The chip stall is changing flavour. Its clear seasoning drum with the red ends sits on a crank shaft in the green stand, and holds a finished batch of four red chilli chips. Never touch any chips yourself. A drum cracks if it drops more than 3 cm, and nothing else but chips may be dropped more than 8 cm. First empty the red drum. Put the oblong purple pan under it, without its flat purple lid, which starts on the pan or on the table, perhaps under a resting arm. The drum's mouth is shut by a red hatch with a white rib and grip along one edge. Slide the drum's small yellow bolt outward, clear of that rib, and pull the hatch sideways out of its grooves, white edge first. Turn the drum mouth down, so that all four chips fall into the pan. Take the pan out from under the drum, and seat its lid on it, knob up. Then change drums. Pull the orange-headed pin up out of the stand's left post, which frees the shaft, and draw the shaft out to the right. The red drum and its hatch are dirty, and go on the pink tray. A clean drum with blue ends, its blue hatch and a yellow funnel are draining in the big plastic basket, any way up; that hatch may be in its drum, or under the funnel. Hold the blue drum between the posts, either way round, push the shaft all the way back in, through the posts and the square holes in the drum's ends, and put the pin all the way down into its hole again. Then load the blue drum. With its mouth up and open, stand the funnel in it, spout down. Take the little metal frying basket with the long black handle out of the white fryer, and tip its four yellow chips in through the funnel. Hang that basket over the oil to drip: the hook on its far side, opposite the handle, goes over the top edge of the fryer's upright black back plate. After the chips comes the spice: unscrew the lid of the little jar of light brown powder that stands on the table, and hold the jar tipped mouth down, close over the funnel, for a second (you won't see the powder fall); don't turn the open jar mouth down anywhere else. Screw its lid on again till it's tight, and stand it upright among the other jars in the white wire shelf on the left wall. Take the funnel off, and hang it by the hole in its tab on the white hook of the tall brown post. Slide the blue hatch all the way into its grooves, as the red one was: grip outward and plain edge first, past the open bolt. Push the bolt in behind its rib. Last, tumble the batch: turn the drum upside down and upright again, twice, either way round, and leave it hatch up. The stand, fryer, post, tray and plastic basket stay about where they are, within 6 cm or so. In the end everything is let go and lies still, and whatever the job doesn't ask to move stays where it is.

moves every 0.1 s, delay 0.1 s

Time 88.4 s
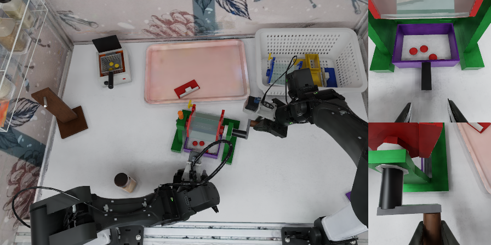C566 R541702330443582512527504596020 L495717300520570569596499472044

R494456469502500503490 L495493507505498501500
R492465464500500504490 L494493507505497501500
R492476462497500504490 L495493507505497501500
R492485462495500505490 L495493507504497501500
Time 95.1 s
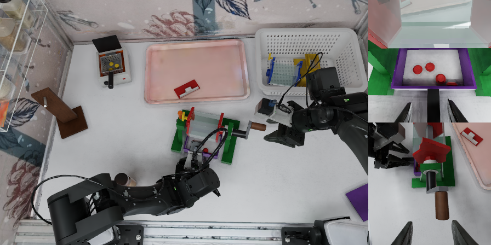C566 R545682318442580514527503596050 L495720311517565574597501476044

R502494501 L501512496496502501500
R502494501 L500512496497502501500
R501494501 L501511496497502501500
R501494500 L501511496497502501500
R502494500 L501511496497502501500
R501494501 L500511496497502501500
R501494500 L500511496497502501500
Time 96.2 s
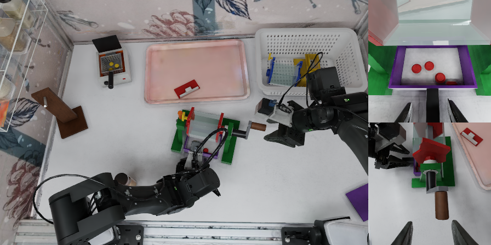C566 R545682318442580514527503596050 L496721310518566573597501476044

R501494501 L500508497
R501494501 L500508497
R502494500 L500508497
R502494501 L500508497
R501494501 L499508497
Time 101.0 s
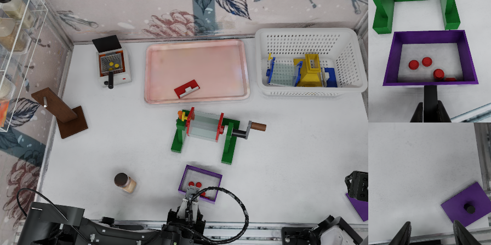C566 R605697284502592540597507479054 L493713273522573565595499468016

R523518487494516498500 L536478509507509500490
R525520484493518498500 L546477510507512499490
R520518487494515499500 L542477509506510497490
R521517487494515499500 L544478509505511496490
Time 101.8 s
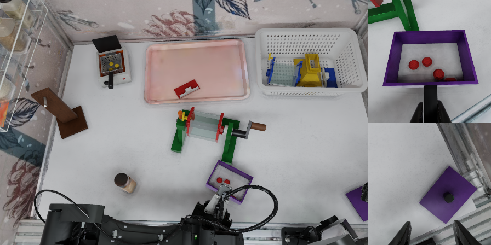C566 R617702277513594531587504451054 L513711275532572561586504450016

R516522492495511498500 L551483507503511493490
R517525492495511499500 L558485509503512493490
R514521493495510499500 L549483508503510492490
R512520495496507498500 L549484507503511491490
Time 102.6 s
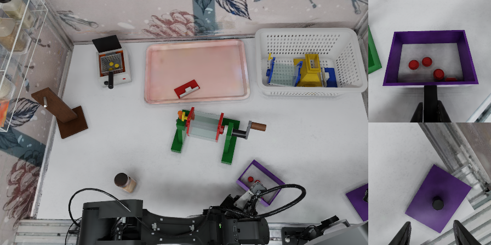C566 R623710276516595527581502441054 L533717277543573553573506432016

R502510496497503499500 L533488506503504489490
R501510495497503500500 L528489506503502489490
R500510494496503500500 L524489505503501490490
R500510494496502500500 L520492505502500491490
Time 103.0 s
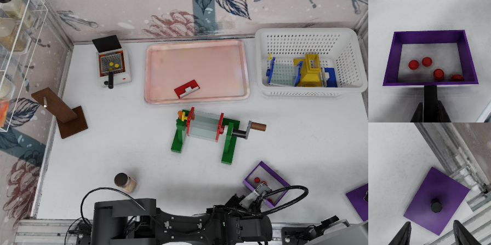C566 R623711276518595527581502441054 L538721277547572551570505429016

R499510494496502501500 L517493504502500492490
R499510495497502501500 L514494504502500494490
R499510495496502501500 L511496504502500495490
R499510495497502500500 L509498504502500495490
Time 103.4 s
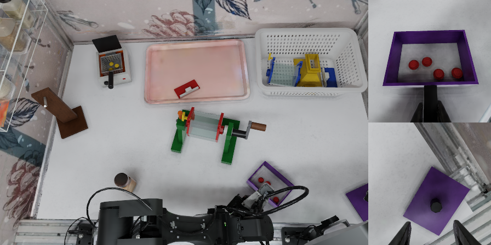C566 R623711276518595527580502441054 L540722277550570551570502429016

R499510495497502500500 L508499503501500496490
R499509495497502500500 L506500503501499497490
R499509495497502500500 L504501503
R500509495497502500500 L503500503
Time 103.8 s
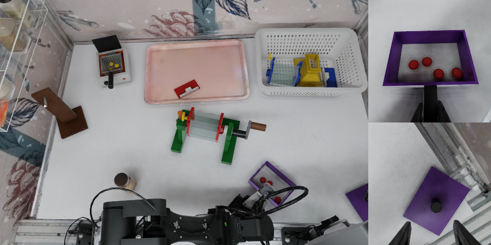C566 R623711276517595527580502441054 L542723278552568552570501429016

R500509495497502500500 L503499502
R499509495497502500500 L502499502
R499509495497502500500 L502499502
R499509495497502500500 L502499502
R499509495497502500500 L502499502
R499509495497502500500 L502499502
R499509495497502500500 L502499502
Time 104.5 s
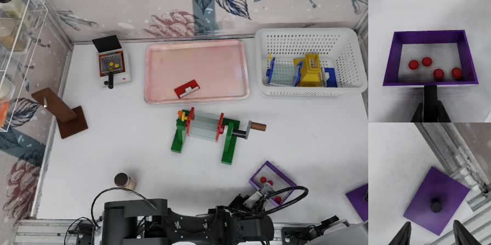C566 R623711276518595527580502441054 L542723278552568552570501429016

R500507495497502500500 L502499502
R501504497 L502499501
R502502499 L501499501
hold
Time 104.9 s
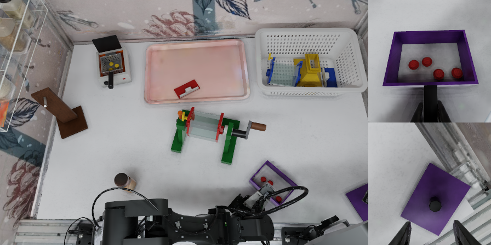C566 R623713275518595525580501439054 L542723278552568552570501429016

hold
R499502500
R499502500
R499502500
L501498501
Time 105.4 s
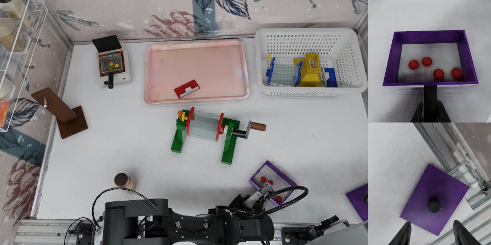C566 R623713275518595524579500439054 L542723278552568552570501429016

R499502499
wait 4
R504508500 L501499500500500500531
R509514501 L501499500500500500531
R511520503 L501499499500500500524
R511521506 L501499498
R511516507501500497500 L501499497
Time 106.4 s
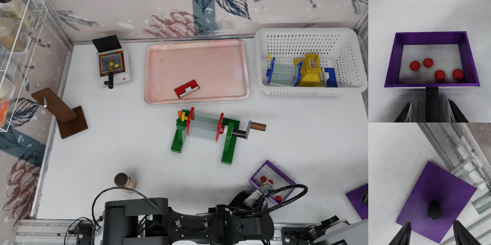C566 R624718275515596522579502439054 L542723279552567553571501429045

R511513508502500496500 L501499497
R510508507502500496500 L501500497
R508505505502501497500 L501500497
R506501504 L499497495
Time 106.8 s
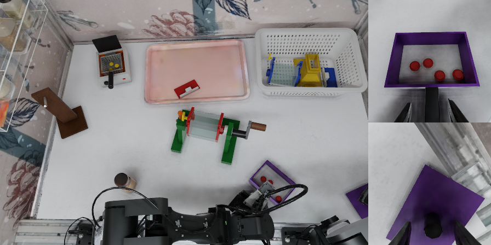C566 R626723276516596523579501439054 L542723279552567553571501429045

R504500503 L496494492
R502500502500500499460 L490486486
R501500501500500500460 L484478481
R500500500500500500464 L475466485498503497500
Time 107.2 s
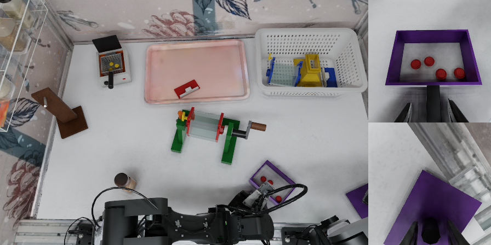C566 R627723277518595524579500438029 L541723278551568552571501430045

R500500500500500500480 L468460491496504494500
R500500500500500500480 L471466497496504494500
R500500500500500500480 L473472504496506494500
L473477509496508495500
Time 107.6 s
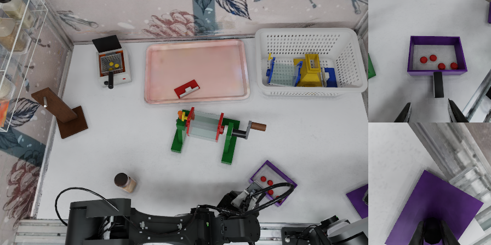C566 R627723277518595524579500439021 L533711277556566549570493429045

L468477513496510495500
L479477507497509495500
L482475506499512494500
L480478506501513495500
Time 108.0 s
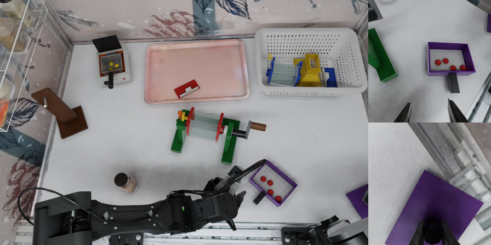C566 R627723277518595524579500439021 L525704284561565545568487427045

L472479510502514496500
L479480507503512496500
R500497500 L481479505503514496500
R500494500 L478482505503515497500
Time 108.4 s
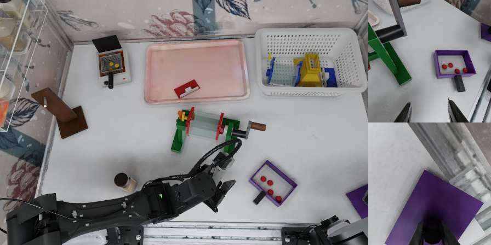C566 R627723277518595524579500439021 L517697291567561542562484424045

R500491500 L472481510503515497500
R500490500 L479484504503514497500
R501483501 L481484501503516497496
R502476503500499499490 L479485501502517498500
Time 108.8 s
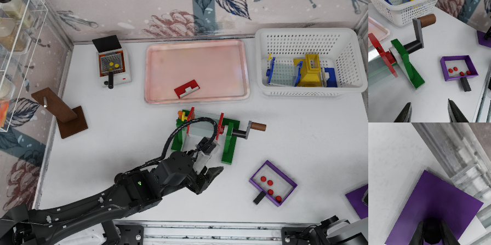C566 R626723276517596523579501438021 L510690298572556540557483420044

R503470504 L473482505502517497500
R504474504501498498490 L481483499502515497500
R498478504500495500490 L485478497503517495500
R493481505499491501490 L486473500504518494500
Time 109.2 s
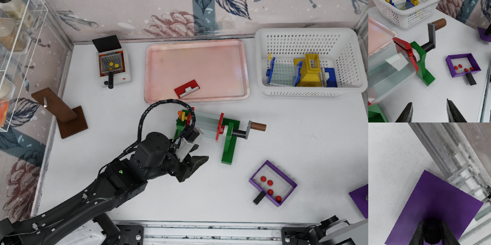C566 R626718277517596523579500439021 L500687305576556535552482416042

R491480508499488500490 L480466508505518492500
R494481508500489499490 L487469503506516493500
R492483508500487499490 L488471499505518493500
R489484508500485499490 L486474498504519494500
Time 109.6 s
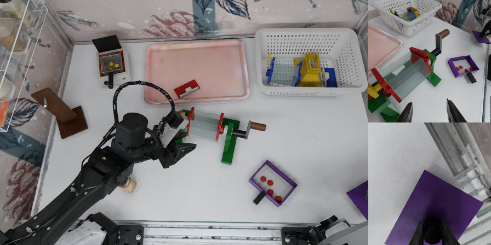C566 R623715278513597522584501446021 L493680312580551531545482413042

R486483510500482500490 L480471505504518493500
R490483509501485499490 L487476500504516494500
R488483510501484500490 L488479498504518493500
R485482510501481500490 L484481500504519492500
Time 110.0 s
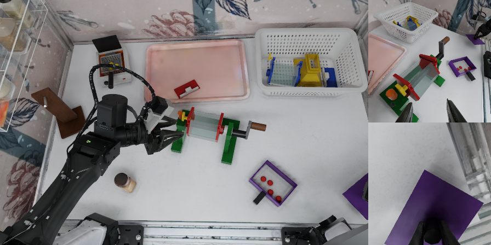C566 R619713279509597521591500458021 L485673318585547526537482409042

R484482511502481500490 L482481504504518492500
R480480510502478501490 L482489506506519489500
R476479509501475501490 L484498504508520487500
R474479509501474502490 L485510507510519485500
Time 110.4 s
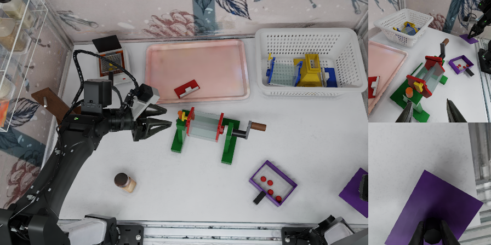C566 R614710281505598521597500475021 L477671326589542518527483405042

R474481508501475502490 L488516508512518484500
R477483506501478502490 L493513505514516484500
R476484506502478502490 L495513506515514483495
R475483508502477502490 L496514507516513483495
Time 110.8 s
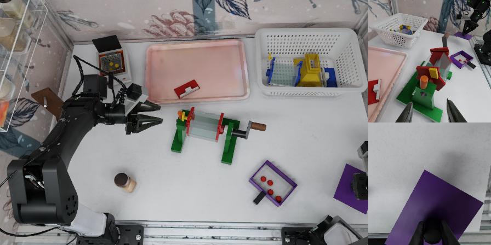C566 R608707283499598521600501499021 L471681333594532509514487402041

R478484508503480502490 L498510505513511484500
R475484509503478502490 L503506501511508486500
R473485509503476502490 L507499497509506487500
R467485511503473502490 L513492496506504489500
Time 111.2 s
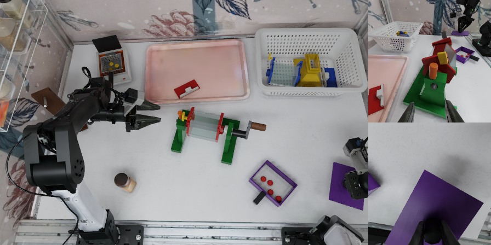C566 R602705285495598520599502517021 L469689337597524503504496400038

R466486512503472502490 L517492497503503491500
R464487512504472503490 L518491496501501492500
R464488512504472503490 L519491493499502493500
R461490512504473503490 L515485494500502493500
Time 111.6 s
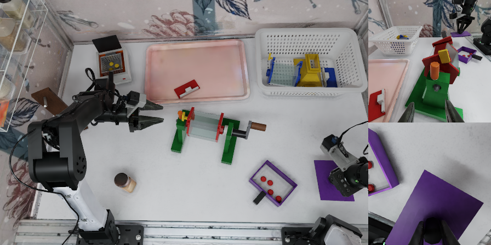C566 R591704289488598517588503548021 L471692338598520502502500400038

R459491512504473503490 L512481496502502493500
R457492511504473504490 L509482493501502494500
R457493511505474504490 L509483490500502494500
R455493509506475504490 L509484489499503494500
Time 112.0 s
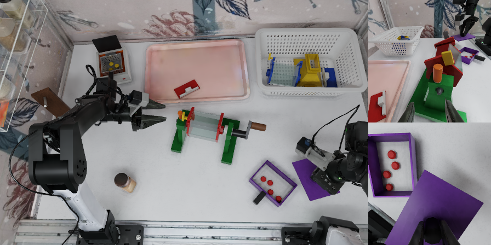C566 R578704291482598512569504572021 L473692339598519504503502400038

R454493507506475505490 L509485488499503494500
R454494502505476505490 L508485488499503494500
R459495499503479505490 L508485488499503494500
R466495499503484505490 L508485488499503494500
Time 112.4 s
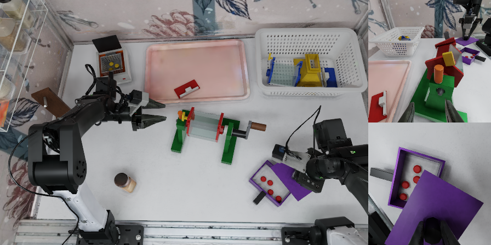C566 R564705291478597509544501590021 L473691340598519504504502400038

R473497498502488505490 L508485488499503494500
R477499498502491505490 L508485488499503494500
R479501497501492505490 L508485487499503494500
R484502497500494504490 L508485487499503494500
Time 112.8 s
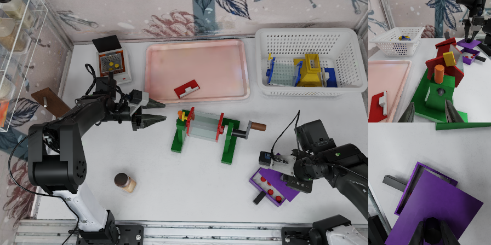C566 R557705291475596508531500595021 L473691340598519504504502400038

R489504498499497504490 L508485487499503494500
R492505499500499503490 L508485487500504494500
R493506498499499503490 L508485487500504494500
R494506499499499503490 L508484488499503494500
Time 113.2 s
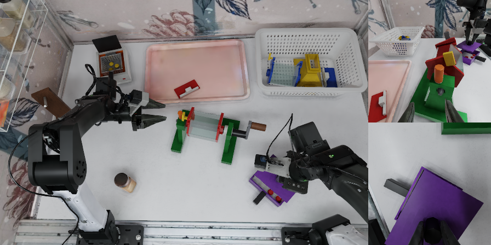C566 R555707290474596508527500596021 L473692340598519504504501400038

R494504500500499503490 L508484489500503494500
R495503500500499503490 L508484489500503494500
R495502500500499503490 L508485488500503494500
R495500500500500503490 L508484488499503494500
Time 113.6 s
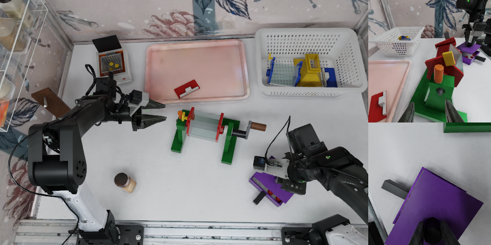C566 R554710290474596508527500596021 L473692340598519504504502400038

R495499499499500503490 L508485488499503494500
R495498499499499503490 L508484488499504494500
R496498498499499503490 L508484488500504494500
R496498498499499503490 L508484488500504494500
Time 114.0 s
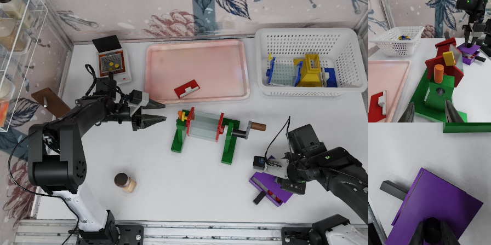C566 R554710290474596508527499596021 L473692339598519504504501400038

R496498498499499503490 L508484490500503494500
R496498498499499503490 L508484491500503494500
R496497498499499503490 L508484491500503494500
R496498498 L508484490500503494500
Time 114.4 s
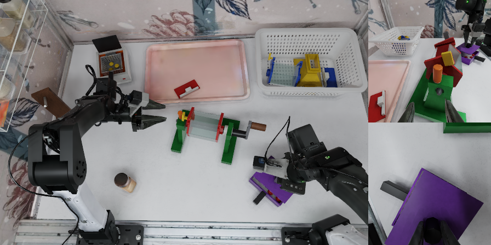C566 R554710290474596508527500596021 L473692339598519504504501400038

R497498499 L508484490500503494500
R498498499 L508484490500503494500
R498498499 L508484489500503494500
R498498499 L508484489500503494500
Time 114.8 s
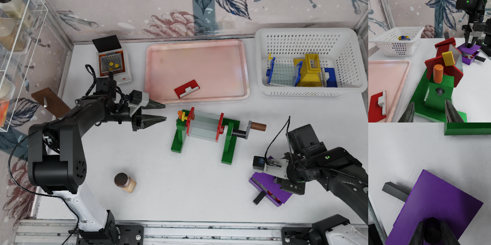C566 R554710290472596507527500596021 L473692339598519504504501400038

R498498499 L508484488500503494500
R498498500 L508485488499503494500
R499498500 L508485487499504494500
R499498500 L508485487499504494500
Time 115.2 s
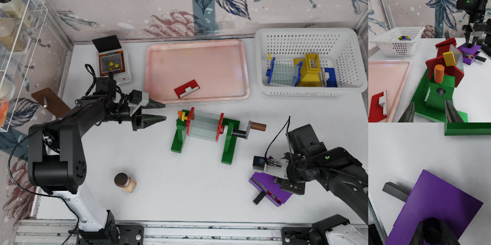C566 R554710290472596507527501596021 L473692340598519504504502400038

R499498500 L508484488499504494500
R499498500 L508484490500503494500
R499498500 L508484491500503494500
R499498500 L508484491501503494500
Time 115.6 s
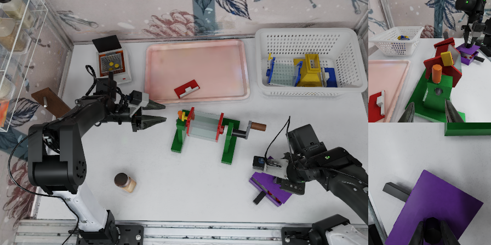C566 R553710290472596507527501596021 L473692339598519504504501400038

R499498500 L508484490500503494500
L508485490500503494500
L508485489500503494500
L508485489500503494500
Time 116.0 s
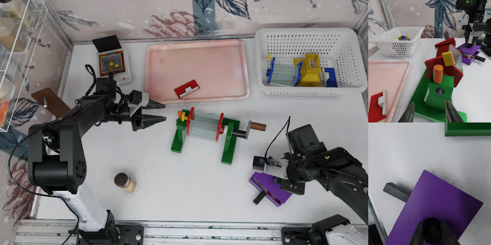C566 R553710290472596507526501596021 L473692339598519504504502400038

L508485488499503494500
L508485488499503494500
L508485487499504494500
L508485487499504494500
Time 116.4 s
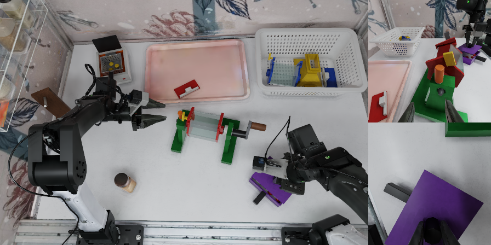C566 R553710290471596507526501596021 L473691340598519504504502400038

R499499501 L508485487499504494500
R499499501 L508484489500503494500
R499499501 L508484491500503494500
R500500502 L508484491500503494500
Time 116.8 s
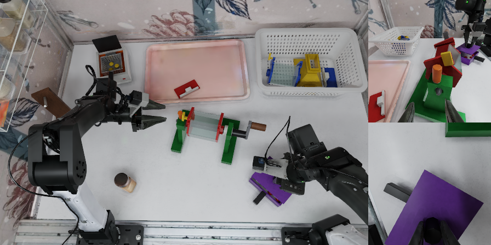C566 R553710290471596507526501597021 L473692339598519504504501400038

R500501502 L508484490500503494500
R501504502 L508485489500503494500
R501507502 L508485489500503494500
R501508502 L508485489500503494500
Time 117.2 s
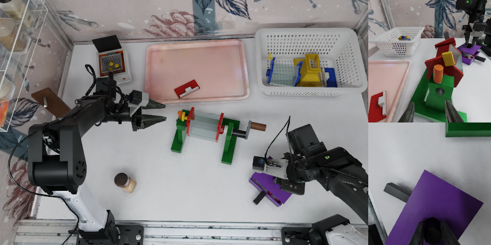C566 R553710290471596507526501597021 L473692339598519504504502400038

R502510503 L508485488499503494500
R503512502 L508485488499504494500
R503512500 L508485487499504494500
R503511499 L508485488499504494500
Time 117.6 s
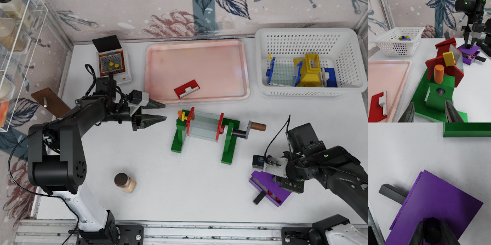C566 R553711291471595507526500597021 L473692339598519504504502400038

R502509499 L508484489500503494500
R502508498 L508484491500503494500
R502507497 L508484491500503494500
R502507497 L508485490500503494500
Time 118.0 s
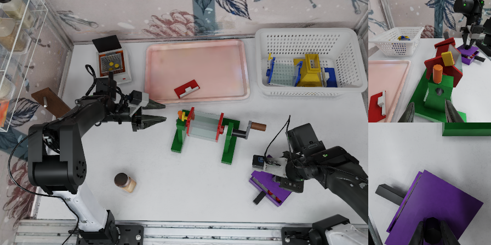C566 R553712292471595508526500597021 L473692339598519504504501400038

R502506497 L508485490500503494500
R502506497 L508485489500503494500
R502506497 L508485489499503494500
R502506497 L508485488499503494500
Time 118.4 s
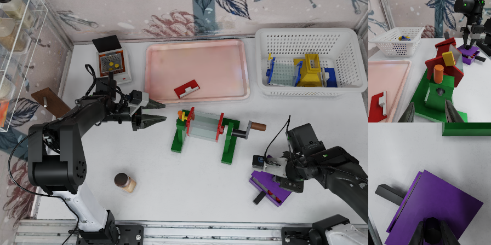C566 R553712292471595508526500597021 L473691340598519504504502400038

R502506497 L508485488499503494500
R502506497 L508485487499504494500
R502504498 L508485487499504494500
R501502499 L508485487499504494500
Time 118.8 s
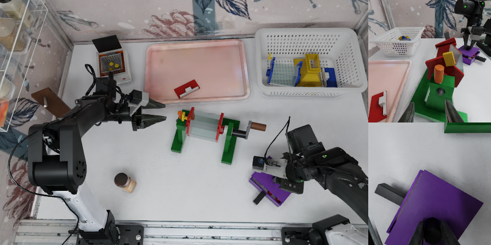C566 R554714291471596507526501597021 L473692339598519504504501400038

L508484490500503494500
L508484491500503494500
L508484491500503494500
L508484490500503494500
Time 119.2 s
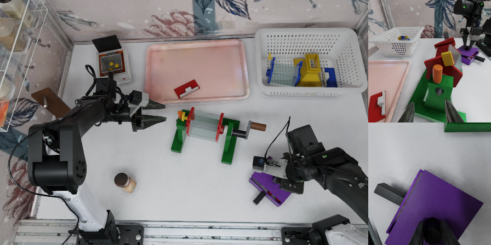C566 R554714291471596507526501597021 L473692339598519504504501400038

L508484490500503494500
L508484490500503494500
R500501501 L508485489500503494500
R500502501 L508485489500503494500
